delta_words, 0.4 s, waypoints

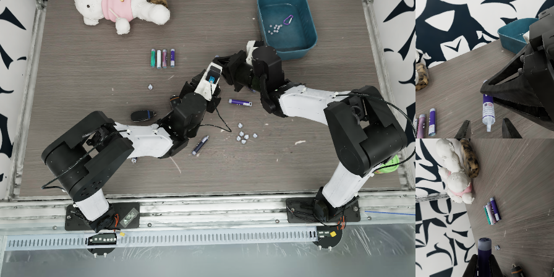R 36 756 459, -71 40 59, 29 92 -28, 12. L 10 745 409, 30 24 92, 90 25 -36, 33. Camera 861, 1 96 29, 100 -1 0

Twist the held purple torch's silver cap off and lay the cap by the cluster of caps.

R right 0 close 12 L right 1 down 1 tipaway 0 open 1
